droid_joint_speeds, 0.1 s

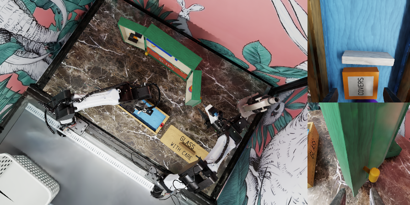R joints -16 113 84 -53 -69 -82, 414 -262 157, 31 87 -37, 94 -33 0, 29. L joints -43 109 84 -60 3 47, 264 42 79, 0 -10 -100, -100 2 0, 57. Camera 203 -116 1229, 10 7 -99, 53 -85 0

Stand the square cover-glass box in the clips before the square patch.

[0.00, 0.00, 0.00, 0.00, 0.01, 0.00, 0.68, -0.01, -0.01, -0.12, 0.11, 0.00, -0.01, 0.37]
